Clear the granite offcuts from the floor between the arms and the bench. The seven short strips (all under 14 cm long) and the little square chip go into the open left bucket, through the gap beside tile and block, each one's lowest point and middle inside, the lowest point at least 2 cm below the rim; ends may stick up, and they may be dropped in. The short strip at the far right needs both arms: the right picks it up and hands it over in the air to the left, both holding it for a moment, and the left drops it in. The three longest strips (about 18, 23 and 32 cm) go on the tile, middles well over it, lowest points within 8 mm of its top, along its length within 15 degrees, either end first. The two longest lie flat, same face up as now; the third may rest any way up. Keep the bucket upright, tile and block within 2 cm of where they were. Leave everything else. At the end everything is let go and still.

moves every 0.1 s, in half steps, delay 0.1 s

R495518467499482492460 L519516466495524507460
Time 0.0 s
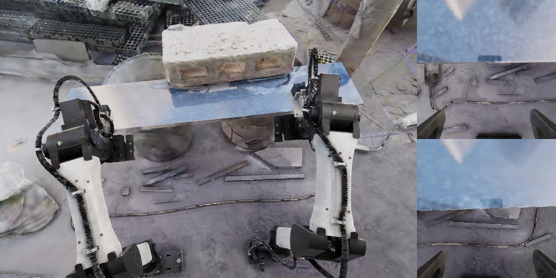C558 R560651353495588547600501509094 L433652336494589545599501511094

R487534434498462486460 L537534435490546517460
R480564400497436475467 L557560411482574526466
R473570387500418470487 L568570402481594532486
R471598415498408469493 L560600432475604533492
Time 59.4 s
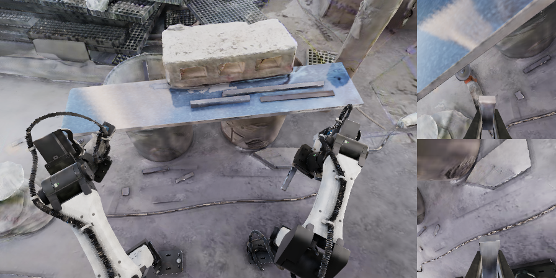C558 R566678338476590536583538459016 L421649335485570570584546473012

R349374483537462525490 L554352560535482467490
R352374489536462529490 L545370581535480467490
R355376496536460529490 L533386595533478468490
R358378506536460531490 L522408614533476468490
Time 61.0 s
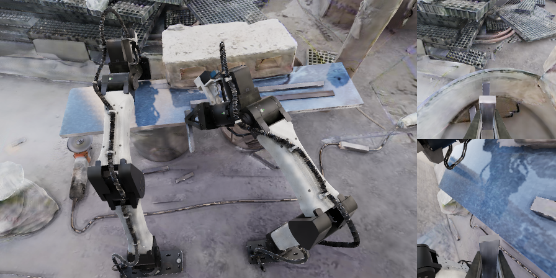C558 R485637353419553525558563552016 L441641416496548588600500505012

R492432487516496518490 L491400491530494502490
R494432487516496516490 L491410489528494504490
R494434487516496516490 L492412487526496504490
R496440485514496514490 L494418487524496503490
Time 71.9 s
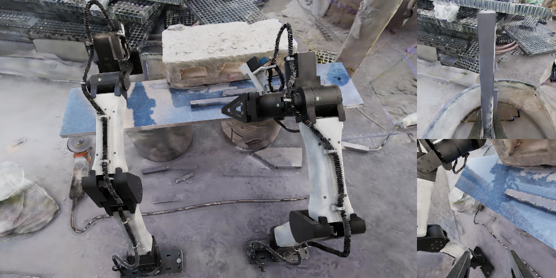C558 R511623349414545526551563558042 L436629411490540591599498511007

L488506511
L493496505
L500484500
L502482498
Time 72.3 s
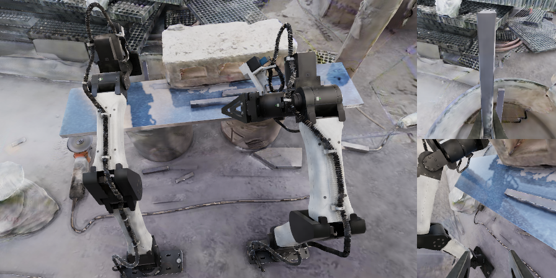C558 R511623349414545526551563558042 L434632413489542590599500513007

L502486498
L502496498
hold
hold
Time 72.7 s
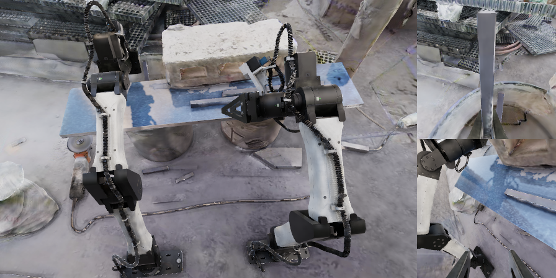C558 R511623349414545526551563558042 L434630413488540591599500513007

L500500498500500500518
L502500498500502500518
L500500498500502500514
hold
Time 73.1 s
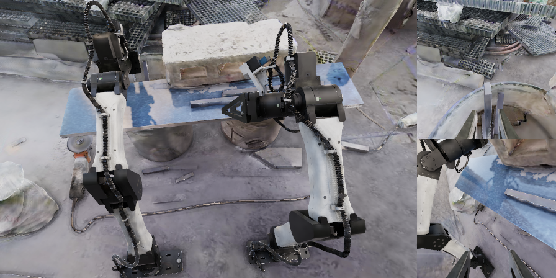C558 R511623349414545526551564558042 L434630413488540591599500513023

hold
hold
L467496473498502500526
L432492452498504502526
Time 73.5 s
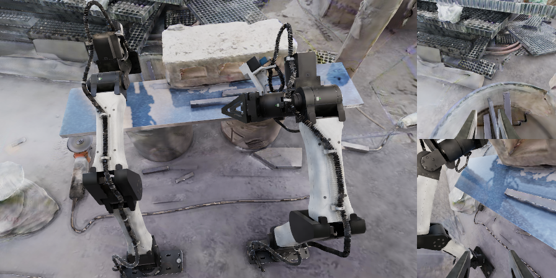C558 R511623349414545526551564558042 L433630413488540591599500513029

L396486419496504501514
L386470393497510504500
L396464378499514504500
L410474374497520504500
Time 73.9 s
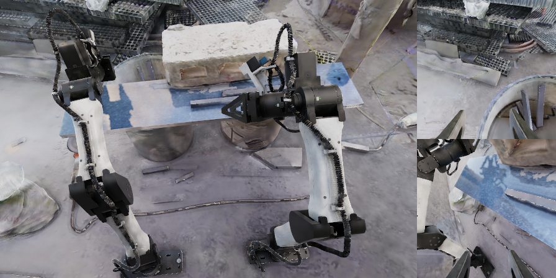C558 R511623349414545526551564558042 L411629402482540590598503518048

L422498376494522501500
L426516381490522499500
L430532379488522496500
L436534378488522496500
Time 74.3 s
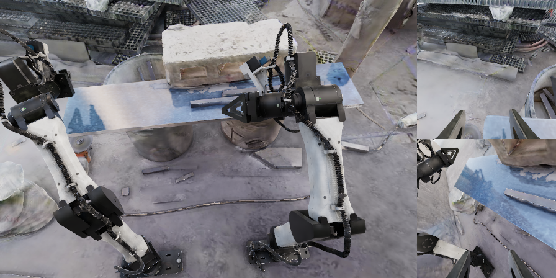C558 R511623350415545526551564558042 L388624382480538590598507519048

L447544371489522494500
L460550369489522494500
L480574370483522492500
L495592374481522489500
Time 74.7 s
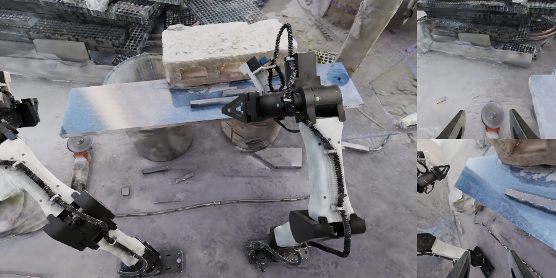C558 R511623350415545526551563558042 L369630360479542588598510518048

L520618384476522485500
L539632392474520482500
L558642405471518480500
L571644413469516479500
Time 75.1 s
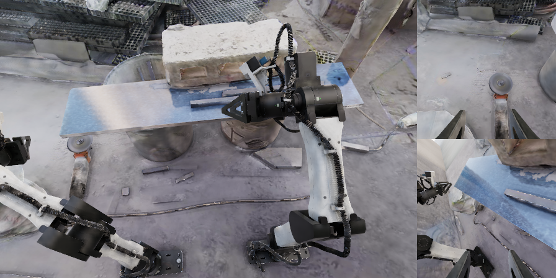C558 R511623350415545526551563558042 L363649341482554582598509515048

L581646422465514479500
L585650427461510478500
L592654436453506477500
L597656443447502476500
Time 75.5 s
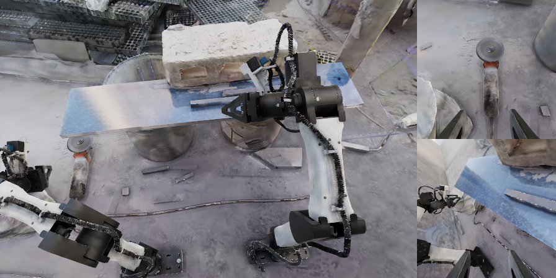C558 R511622350414545526551563558042 L371672329490569572599504510048

L610654461441498478500
L618648476436498481500
L628636496433496485500
L625626501431490486500
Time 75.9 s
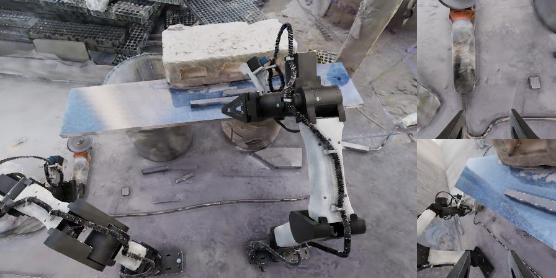C558 R511622350414545526551563558042 L387696324499587549600497507048

L628610506431484490500
L630596508430480494500
L615572504436476497500
L600558494440474498500
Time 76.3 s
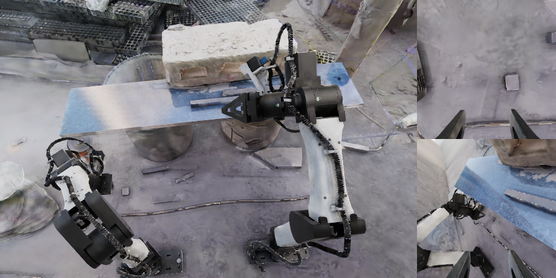C558 R511622350414545526551563558042 L407711332501598522600498504048

L562538474454474498500
L533520464466476497500
L516506460474480496500
L516504460479488493500
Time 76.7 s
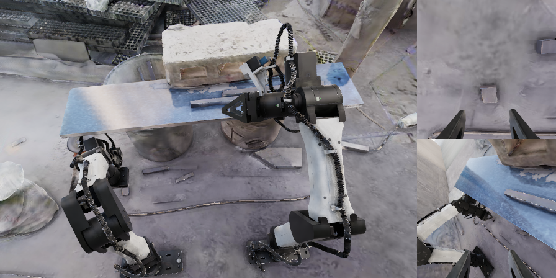C558 R511622350414545526551563558042 L415716335498600509599501511048

L520506460479492491500
L522508461479494491500
L521506463479494491500
L519506468483498492500
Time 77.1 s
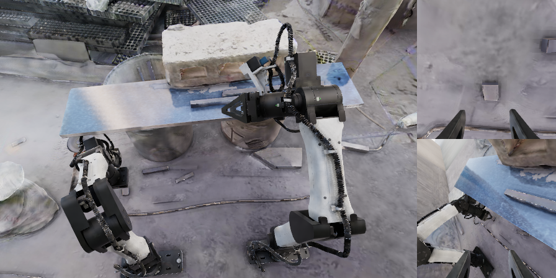C558 R511622350414545526551563558042 L415716334498600506599502515049

L513502476487498494500
L510500483493500495500
L507500491
L503500494
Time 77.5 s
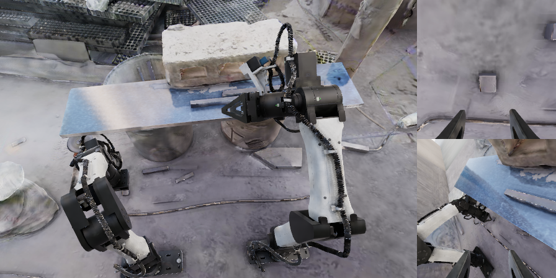C558 R511622350414545526551563558042 L417717331500600500599500517049

hold
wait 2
L501522510
L497546520502500500500
L495556520
